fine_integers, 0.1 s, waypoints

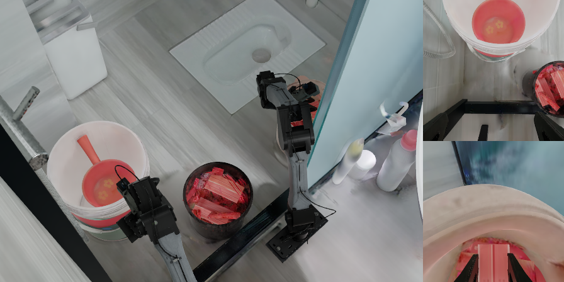R 275 -557 291, -49 -77 -40, -84 54 -1, 32. L 273 167 506, 48 1 -87, 1 -100 0, 92. Camera -224 349 1874, 35 -31 -89, -66 -75 0
27488,-55710,29132,9812,-17955,6486,3150,27311,16721,50621,-30358,-117,-7855,9220

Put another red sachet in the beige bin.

27397,-54299,32132,9821,-17882,6568,4179,27315,16729,50641,-30353,-119,-7867,9220
